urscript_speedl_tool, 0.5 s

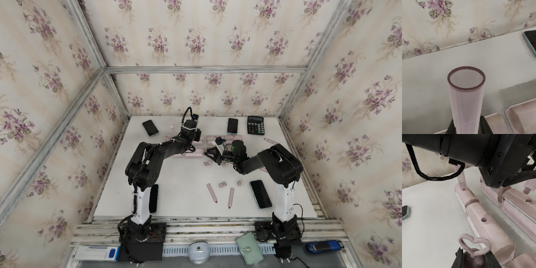R 42 775 504, -93 20 32, 36 19 92, 21. L -28 747 650, 20 50 84, 96 9 -28, 19. Camera 875, 1 77 63, 100 -1 0

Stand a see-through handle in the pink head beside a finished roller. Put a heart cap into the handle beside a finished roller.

speedl(in_tool([0.000, 0.001, 0.000, 0.00, 0.00, 0.00]), a=5) # right
rq_move(215) # right
speedl(in_tool([-0.026, 0.002, 0.017, 0.00, 0.00, -0.01]), a=5) # left
rq_move(218) # left
